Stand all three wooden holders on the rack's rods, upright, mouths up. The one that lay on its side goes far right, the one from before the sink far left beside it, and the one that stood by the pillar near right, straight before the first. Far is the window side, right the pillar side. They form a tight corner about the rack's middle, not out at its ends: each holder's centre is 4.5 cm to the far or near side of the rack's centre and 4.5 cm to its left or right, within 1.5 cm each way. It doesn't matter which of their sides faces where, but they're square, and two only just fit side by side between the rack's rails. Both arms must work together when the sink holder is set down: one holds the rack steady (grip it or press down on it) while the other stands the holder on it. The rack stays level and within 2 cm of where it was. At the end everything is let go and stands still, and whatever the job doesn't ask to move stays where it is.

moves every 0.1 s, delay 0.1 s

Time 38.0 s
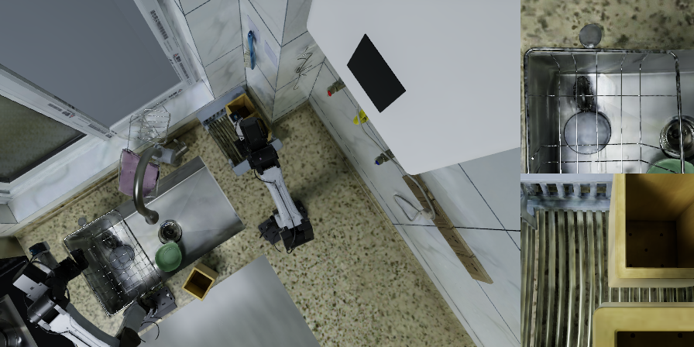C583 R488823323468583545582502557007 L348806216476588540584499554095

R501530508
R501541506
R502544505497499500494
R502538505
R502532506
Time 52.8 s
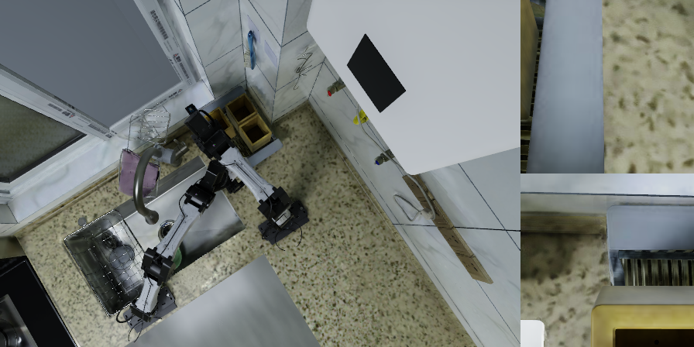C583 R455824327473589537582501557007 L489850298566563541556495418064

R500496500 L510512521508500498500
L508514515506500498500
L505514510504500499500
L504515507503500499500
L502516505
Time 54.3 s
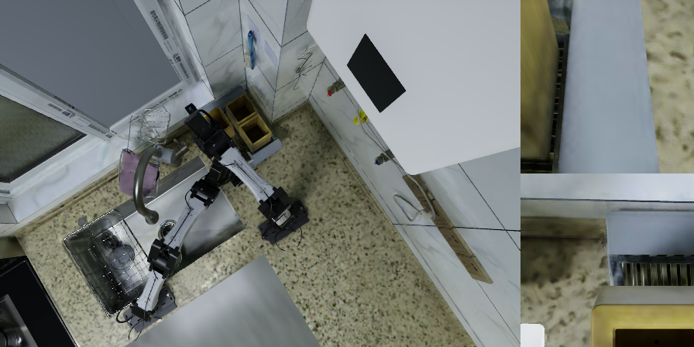C583 R454824327472589537582501557007 L492857303567559545557498418064

L500498500
hold
hold
L500498500
L500497500
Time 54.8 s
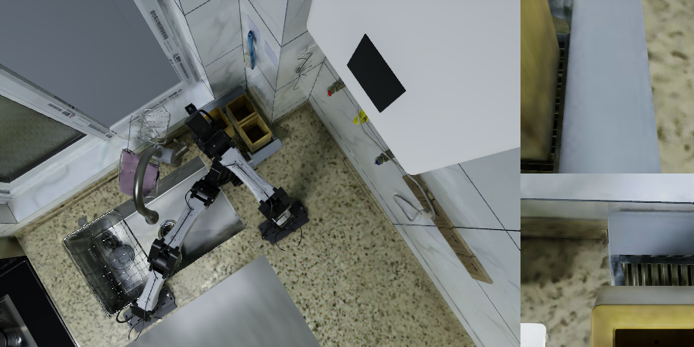C583 R454823327472588537582502557007 L492857303567559545556499417064

L500497500
L500498501
L499498502
L499498503
L498498504
L498498505
L497499506
L497501505
L496504503
L495505503
L496504503
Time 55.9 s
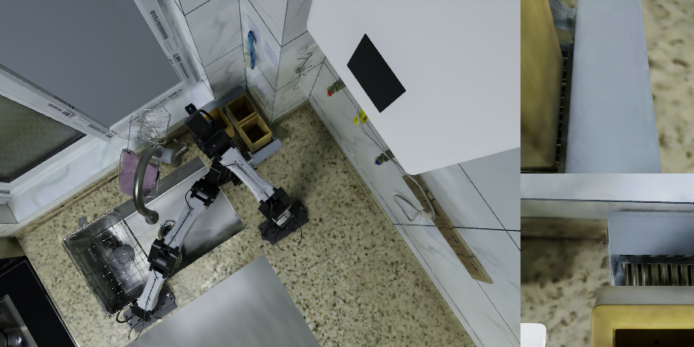C583 R454823327472588537582502557007 L492856304567558546556500417064

L495504503
L496504502
L498502501
hold
L502499499
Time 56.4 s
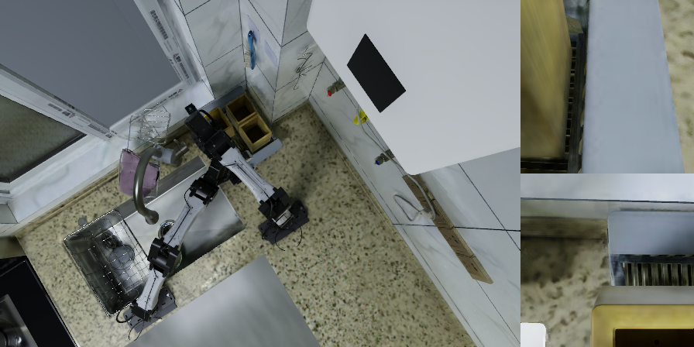C583 R454823327472588537582502557007 L491858305566559546557499418064

L502498499
L502499499
hold
hold
L501500499501499500460
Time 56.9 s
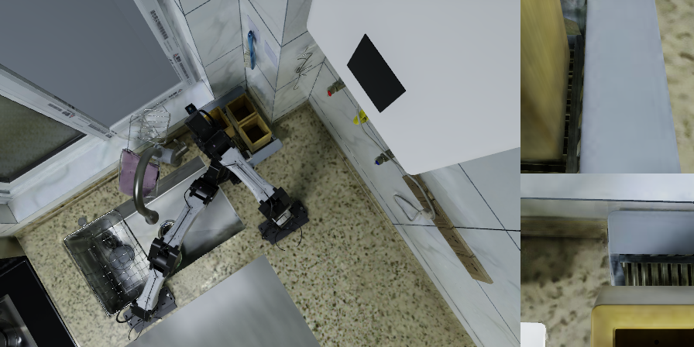C583 R454823327472588537582502557007 L491857305567559545557499418064

L501500499501499500460
L500500500501499500460
L498500502501498501461
L498499502501498501461
L498499502501498501461
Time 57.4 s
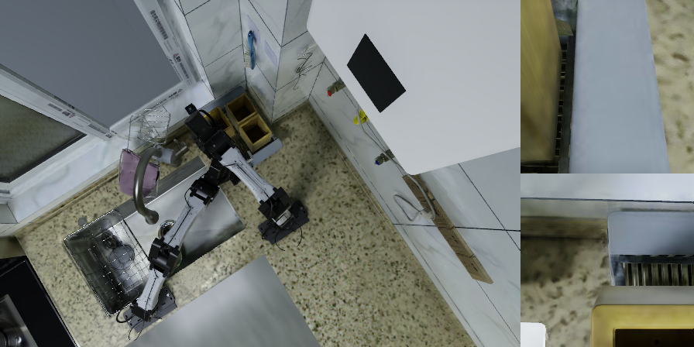C583 R454823327472588537582502557007 L492857304568559544556498417041

L498500502
L498499501
L498499501
L498499501
L498499501
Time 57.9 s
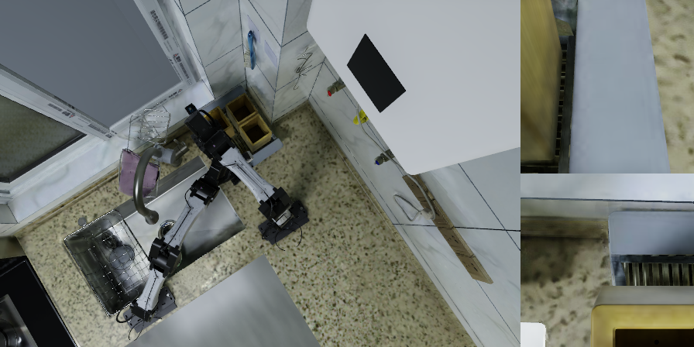C583 R454823327472588537582502557007 L492858304568559545556499417041

L498499501
L498499501
L498499501
L498499501
L498499501
L498499501
L498499501
L498499501
L498499501
L498499501
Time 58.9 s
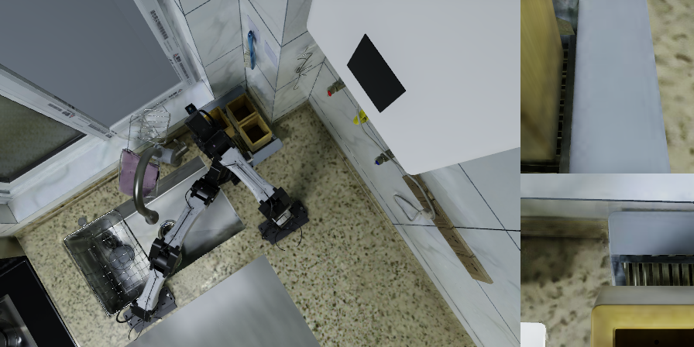C583 R455823327472588537582502557007 L492858304567559545556499417041

L498499500
R500501502501501499494 L498499501
R501502504 L498499501
R503504509 L498499500
R505506514501501498494 L498499500
R507509518502501497494 L498499500
R506513520502501497494
R504517518502500498494
R503522516
R501528511
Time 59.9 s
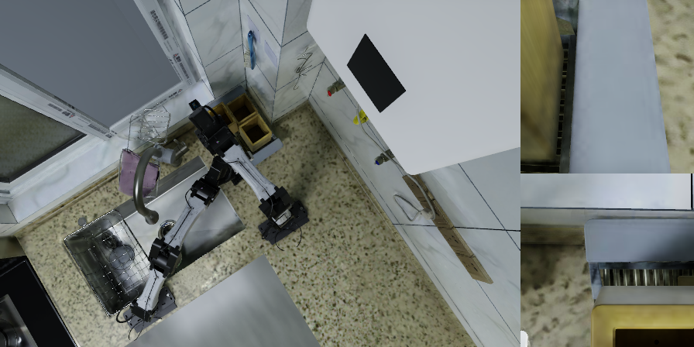C583 R458824331473588540583500556007 L492858304567559545556499417041

R500530507
R499530505499500500494
R498528505499500501494
R498529505
R498526504499500502494
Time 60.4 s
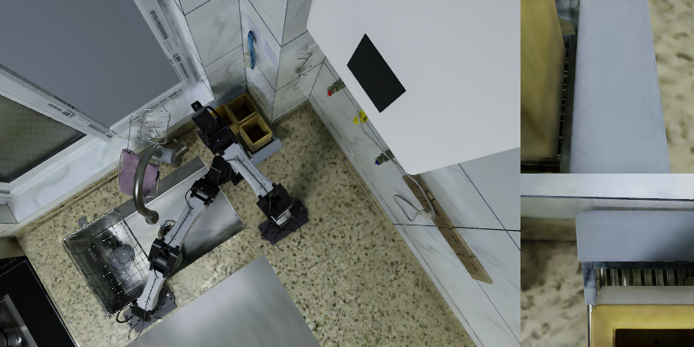C583 R458834332474589538582500557007 L492858304567559545557500418041

R498521504
R499518504
R498517504
R499518503
R499516502
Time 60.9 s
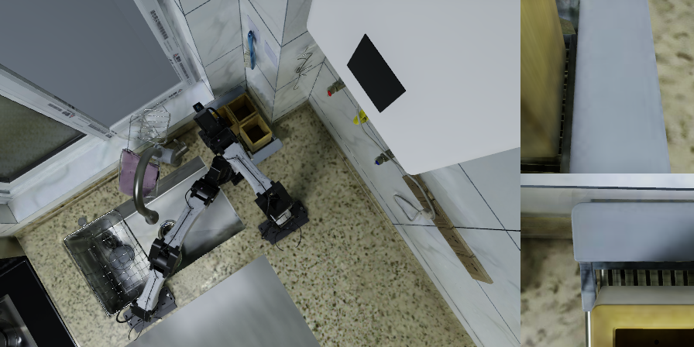C583 R458839332473589537582502557007 L492858304566559545557500418041

R499515502
R499515502
R500513502
R500512502
R500510502
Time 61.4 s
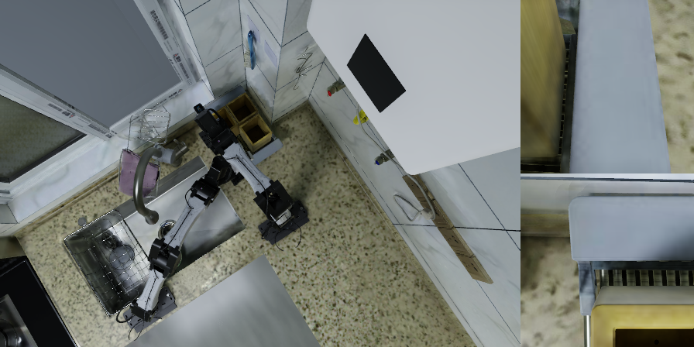C583 R458842332472589537582502557007 L492858304566559545557500418041

R500509502
R500509501
R500509501
R501509500
R501508500
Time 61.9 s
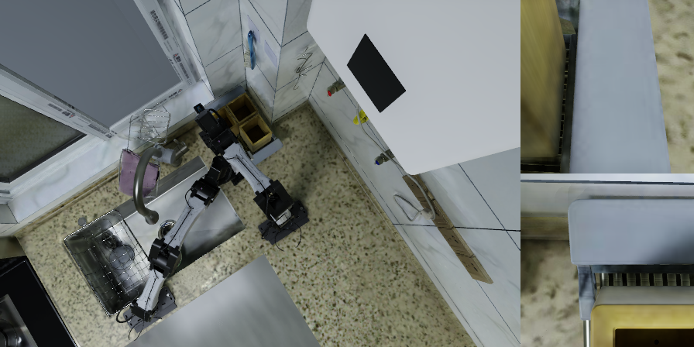C583 R458843333472588537582502557007 L492858304566559545557500418040

R500505501
R501504500
R501504500
R501504500
R501503499
R501503499
R501503499
R501503499
R501503499
R501503499
R501503500
R501503499499500500534
R501503499499500500534
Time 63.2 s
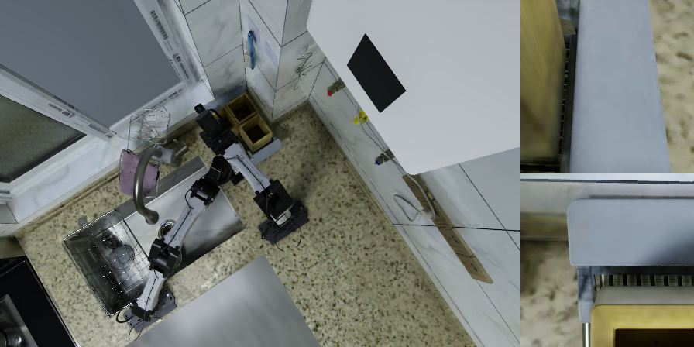C583 R458844333471588538582502557017 L492858304566559545557500418040

R501502499499500500523
hold
R499498499
hold
R499496500
R498494500
R498486501 L500500500500500499523
R497478502 L500500500500500499523
R501467501 L500500501500501500520
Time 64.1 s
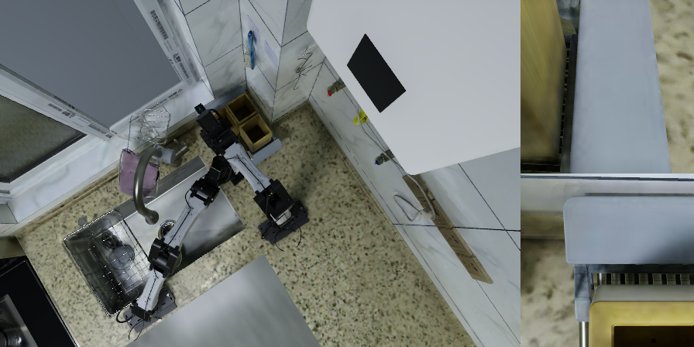C583 R458841334471588539582502557039 L489859305564561547559499419062

R507463498 L509496497502503499500
R520462491498500500508 L512494497503504499500
R530460486498500500508 L512494497503503499500
R542456477500499502513 L510492496503503499500
R547449473502499504510 L507490497503503499500
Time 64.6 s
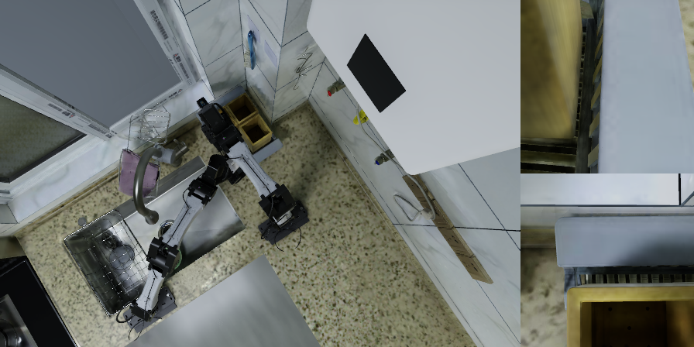C583 R465828334471587540583502555051 L488859305565561546559498419062

R549449467504498505515 L501484494503502499500
R548458462503497503510 L497478490503502499500
R546470457501496502514 L491471481503502499506
R544477454500496501510 L488467475503503498506
R542482449501496501516 L484469467503503498513
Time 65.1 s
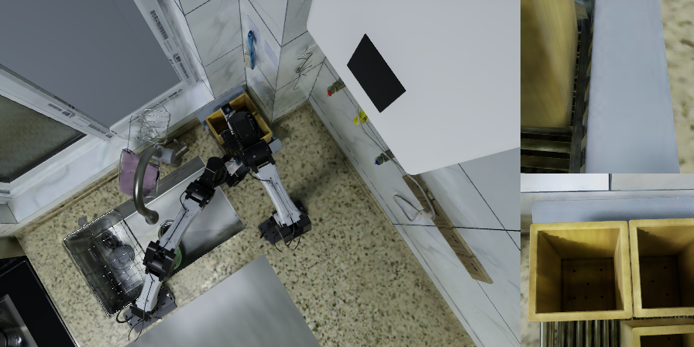C583 R486808323466580549584502554074 L485853300564562546559498419067

R539482446502496502511 L481472463503503498510
R532486447502496502513 L478479457503502498514
R526490451502496501508 L477483454503502498510
R515498462499495500507 L479488457503502498511
R509504472498495500500 L482491463503503497507
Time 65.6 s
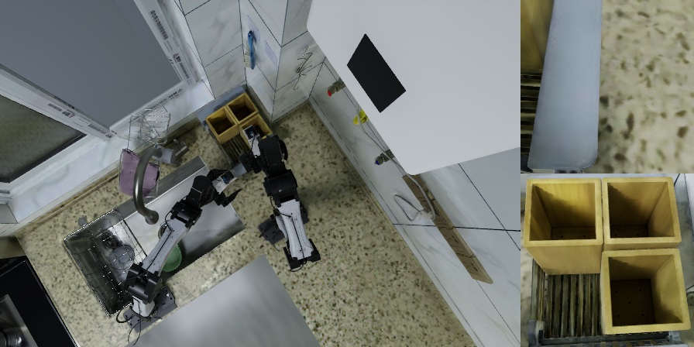C583 R501798306464574556584499554093 L475845281564562545559498419089

R502507483496496500500 L488495474503503497506
R499507489496497500500 L492500481502503498500
R497506494496497501500 L498501490502503498500
R497505495497498501500 L501502495501503498500
R497505496497498501500 L503502497501503498500
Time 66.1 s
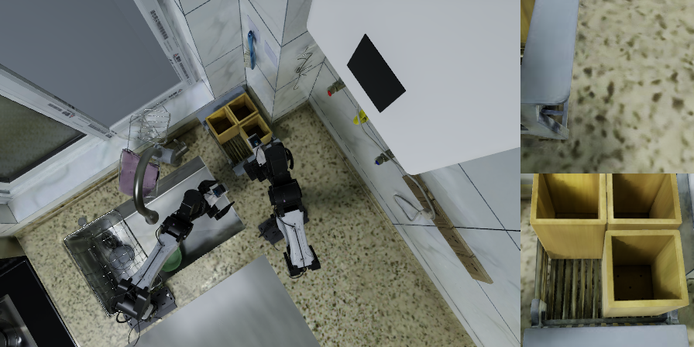C583 R502799303464575556583499555094 L471843274565560547559500419094

R497504496497498501500 L503502497501503498500
R498504496 L503502497501503498500
R498503497 L502503497
R499502498 L502502497
L501500499
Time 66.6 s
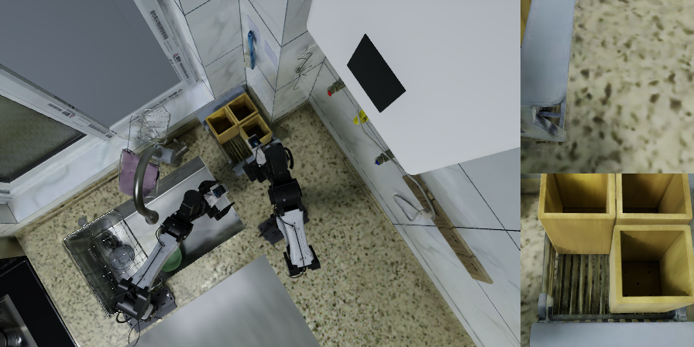C583 R501800302462576553582502557094 L471843273566559546558499418094

hold
hold
hold
hold
hold
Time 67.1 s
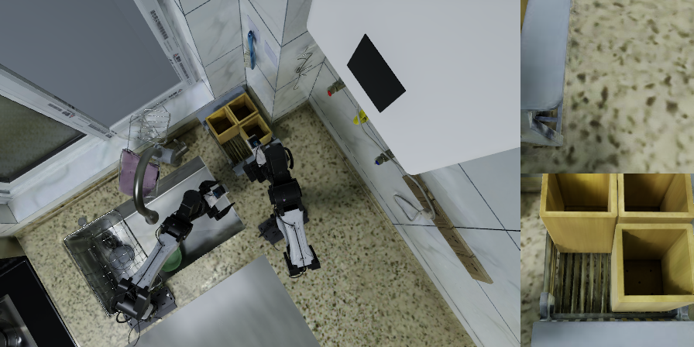C583 R501800302462576553582502557094 L472843273567558546557499418094

hold
hold
hold
hold
hold
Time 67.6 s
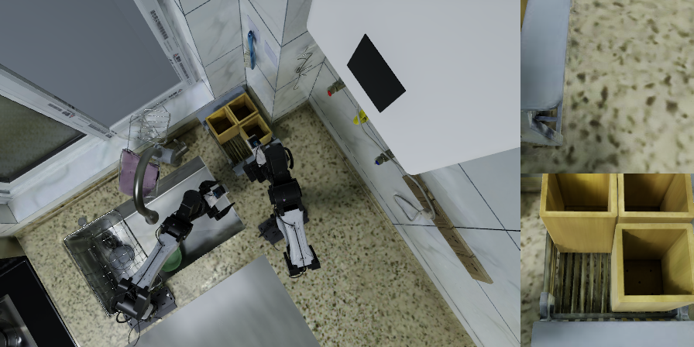C583 R501800302462576553582502557094 L472843273567558546557499418094

hold
hold
hold
hold
hold
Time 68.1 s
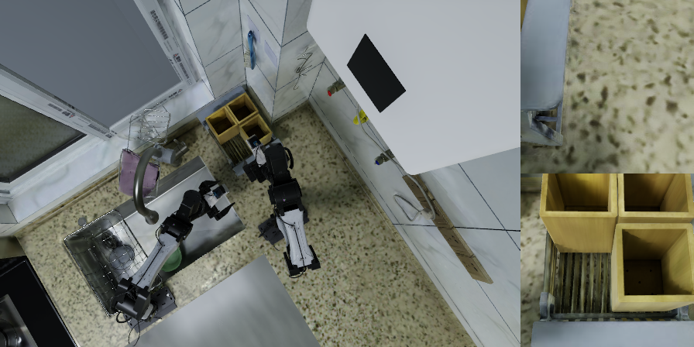C583 R501800302462576553582502557094 L472843273567558546557499418094

done
